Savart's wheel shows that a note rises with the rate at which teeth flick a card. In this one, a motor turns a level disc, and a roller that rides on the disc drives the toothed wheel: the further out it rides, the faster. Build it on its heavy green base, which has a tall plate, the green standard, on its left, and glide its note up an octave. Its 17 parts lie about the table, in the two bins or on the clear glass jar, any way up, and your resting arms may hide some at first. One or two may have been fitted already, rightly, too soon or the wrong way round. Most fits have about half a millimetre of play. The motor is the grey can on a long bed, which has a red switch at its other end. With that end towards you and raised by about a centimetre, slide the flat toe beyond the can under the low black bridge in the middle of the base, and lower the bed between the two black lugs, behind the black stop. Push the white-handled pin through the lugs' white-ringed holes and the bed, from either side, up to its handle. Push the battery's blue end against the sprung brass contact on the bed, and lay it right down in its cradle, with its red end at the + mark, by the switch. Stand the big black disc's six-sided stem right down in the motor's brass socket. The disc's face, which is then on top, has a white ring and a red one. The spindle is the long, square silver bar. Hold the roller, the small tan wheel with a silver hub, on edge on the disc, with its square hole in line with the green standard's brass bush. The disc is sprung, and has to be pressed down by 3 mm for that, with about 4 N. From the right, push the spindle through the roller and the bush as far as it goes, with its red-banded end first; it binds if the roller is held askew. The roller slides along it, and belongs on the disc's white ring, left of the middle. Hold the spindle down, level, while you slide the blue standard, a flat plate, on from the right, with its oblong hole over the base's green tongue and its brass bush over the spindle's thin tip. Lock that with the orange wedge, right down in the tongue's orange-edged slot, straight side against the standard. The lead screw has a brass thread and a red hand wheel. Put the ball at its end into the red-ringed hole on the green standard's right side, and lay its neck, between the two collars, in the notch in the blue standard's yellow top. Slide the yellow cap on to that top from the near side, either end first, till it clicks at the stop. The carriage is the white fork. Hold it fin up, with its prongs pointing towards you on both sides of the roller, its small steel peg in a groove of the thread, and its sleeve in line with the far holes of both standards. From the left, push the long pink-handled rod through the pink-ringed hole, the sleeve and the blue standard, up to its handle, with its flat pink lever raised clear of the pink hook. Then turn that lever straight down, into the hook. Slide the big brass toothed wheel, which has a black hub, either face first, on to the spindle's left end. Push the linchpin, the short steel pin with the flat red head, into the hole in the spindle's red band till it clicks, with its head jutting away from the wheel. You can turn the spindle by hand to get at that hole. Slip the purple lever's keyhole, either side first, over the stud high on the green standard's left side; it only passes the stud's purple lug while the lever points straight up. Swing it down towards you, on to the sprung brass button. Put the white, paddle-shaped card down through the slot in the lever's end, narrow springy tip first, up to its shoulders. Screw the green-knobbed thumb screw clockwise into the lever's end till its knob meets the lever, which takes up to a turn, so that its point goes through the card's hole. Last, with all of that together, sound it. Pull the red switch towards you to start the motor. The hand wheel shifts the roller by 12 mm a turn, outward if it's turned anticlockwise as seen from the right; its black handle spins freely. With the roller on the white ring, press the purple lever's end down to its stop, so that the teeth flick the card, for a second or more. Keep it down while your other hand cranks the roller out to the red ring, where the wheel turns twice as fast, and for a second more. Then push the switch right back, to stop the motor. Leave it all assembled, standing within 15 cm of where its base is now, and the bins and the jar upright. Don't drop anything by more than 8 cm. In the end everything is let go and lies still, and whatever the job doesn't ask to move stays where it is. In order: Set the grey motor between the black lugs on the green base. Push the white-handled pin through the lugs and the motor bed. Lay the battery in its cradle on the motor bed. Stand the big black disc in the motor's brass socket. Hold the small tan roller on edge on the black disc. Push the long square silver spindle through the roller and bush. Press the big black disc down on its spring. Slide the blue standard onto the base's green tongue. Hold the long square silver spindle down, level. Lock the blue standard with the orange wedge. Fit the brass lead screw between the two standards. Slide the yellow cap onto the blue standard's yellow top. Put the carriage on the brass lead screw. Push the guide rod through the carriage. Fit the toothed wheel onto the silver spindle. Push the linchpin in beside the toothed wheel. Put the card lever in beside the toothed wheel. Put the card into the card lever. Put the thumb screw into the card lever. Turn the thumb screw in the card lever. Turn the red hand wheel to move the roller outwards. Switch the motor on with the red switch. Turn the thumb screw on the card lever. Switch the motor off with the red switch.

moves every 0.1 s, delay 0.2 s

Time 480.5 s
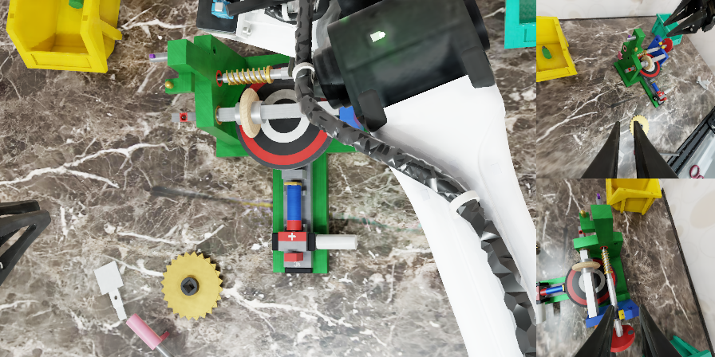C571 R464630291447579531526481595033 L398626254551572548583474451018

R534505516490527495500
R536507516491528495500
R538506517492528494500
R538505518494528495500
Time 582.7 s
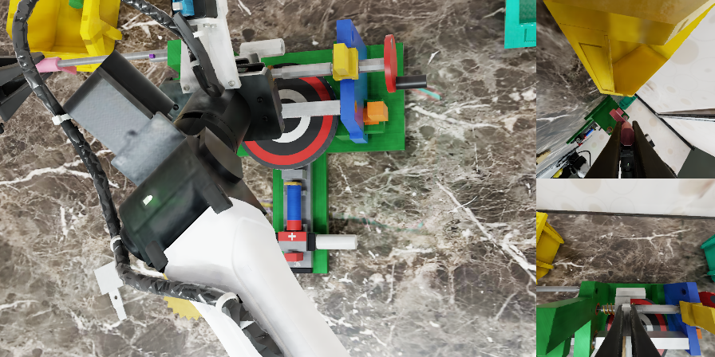C571 R445639290503575566600497499010 L382649296574548547501429571015

R497496506502501502491
R497496506502501502491
R497496505503501503491
R497496505503501503491
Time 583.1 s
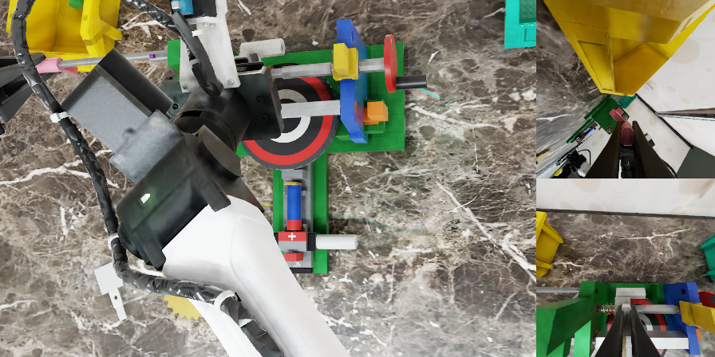C571 R445639290504576565600496499010 L382649296574548547501429571015

R497496505503501503491
R497496506503501503491
R497496506503501503491
R497496505503501503491
R497496505503501503491
R497496505503501503491
R497496505503501503491
R497496505503501503491
R497496505503501503491
R497496505503501503491
R498495504503501503491 L502500501
R498493503503501503491 L503500501
R498493503503501503491 L505500501
R498494503503501503491 L506500500
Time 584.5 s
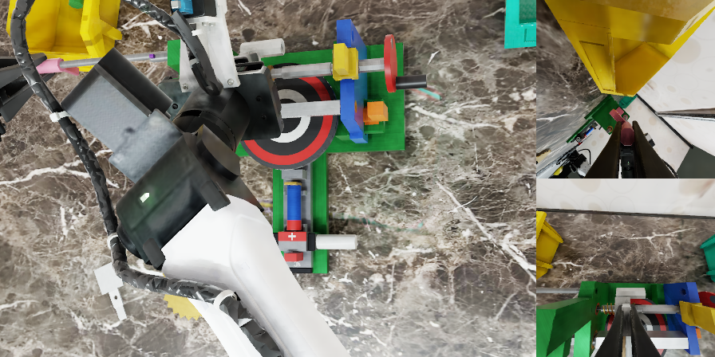C571 R445639290504576565600496499010 L382649296575547547501429571015

R498494504503501503491 L506501500
R498494504503501503491 L506501499
R498493504503501503491 L507501499
R498493504503501503491 L509501499
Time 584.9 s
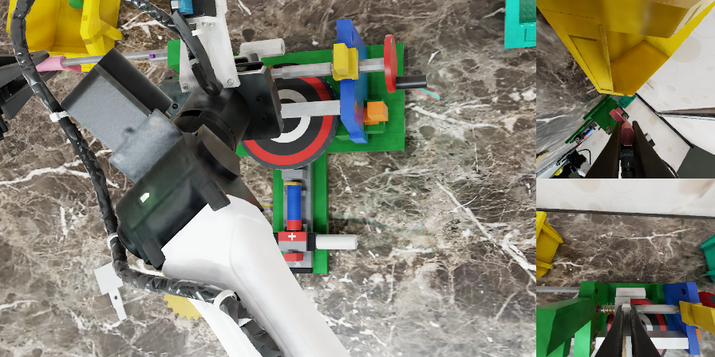C571 R445639290504576565600496499010 L383649296575547547501429570015

R498493503503501503491 L510501499
R498493503503501503491 L509500499
R498494504503501503491 L505499499
R498493504503501503491 L502499498
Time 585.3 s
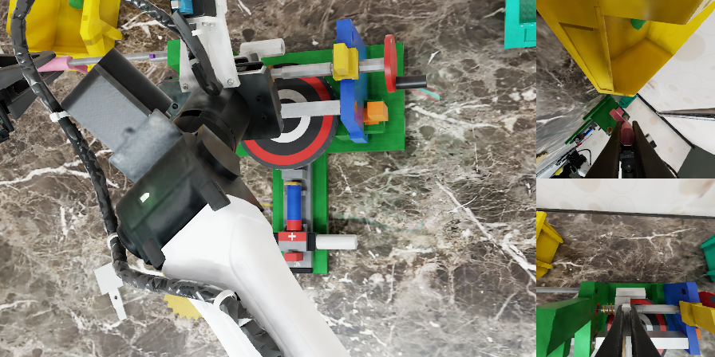C571 R445639290504576565600496499010 L386650297575547546502429570015

R498494503503501503491 L500499498
R498494503503501503491 L500498498
R498494503503501503491 L500498498
R498494503503501503491 L500498498
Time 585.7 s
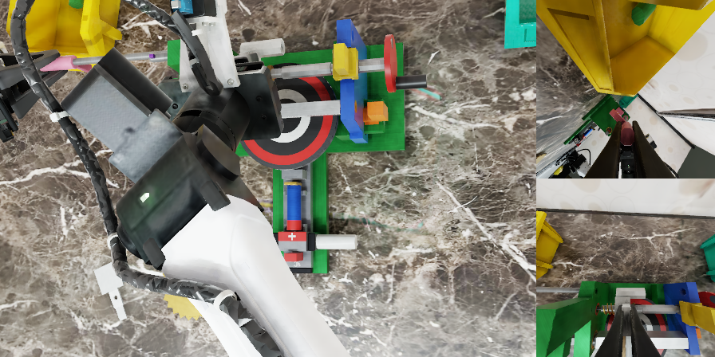C571 R445639290504576565600496499010 L386650297575547546501429571015

R498494503503501503491 L500498498
R498494503503501503491 L500497499
R498494503503501503491 L499496499
R498494503503501503491 L499496500
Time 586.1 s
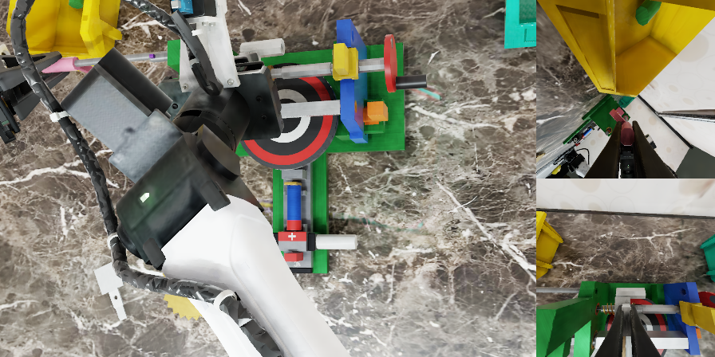C571 R445639290504576565600496499010 L386650296576547546500430572015

R498494503503501503491 L499497500
R498494503503501503491 L499498500
R498494503503501503491 L499498500
R498494503503501503491
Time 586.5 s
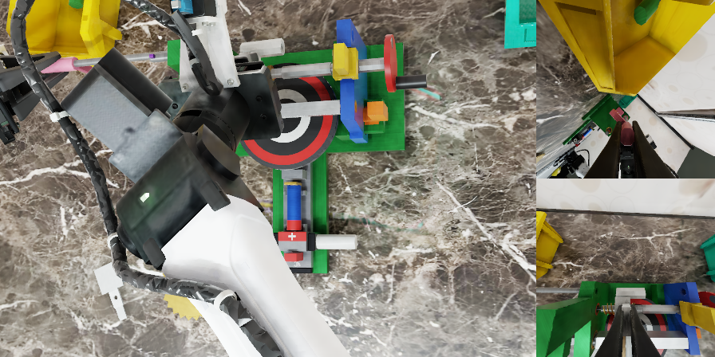C571 R445639290504576565600496499010 L386650296575547546501430571015

R498494503503501503491 L503499500
R498494503503501503491 L507499500
R498494503503501503491 L511499500
R498494503503501503491 L513500501
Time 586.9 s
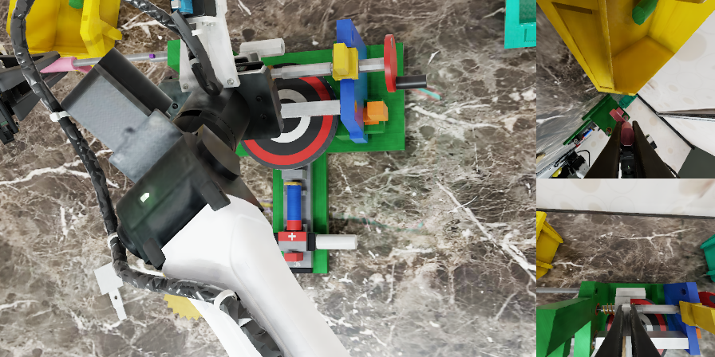C571 R445639290504575565600496499010 L386649296575548547501429571015

R498494503503501503491 L513501501
R498494503503501503491 L512501501
R498494503503501503491 L509501501
R498494503503501503491 L509501501
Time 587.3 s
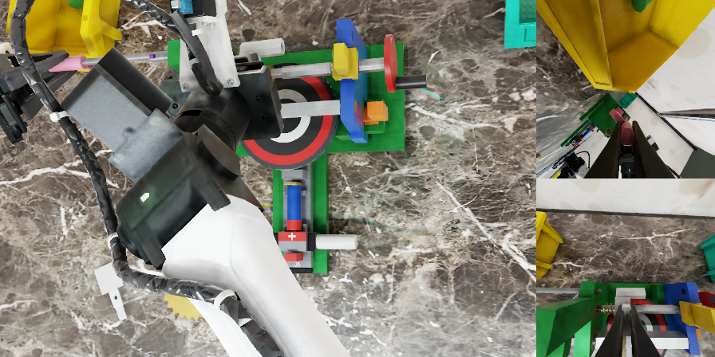C571 R445639290504575565600496499010 L390649296574548547502429571015

R498494503503501503491 L509501501
R498494503503501503491 L509501500
R498494503503501503491 L506501501
R498494503503501503491 L503501501
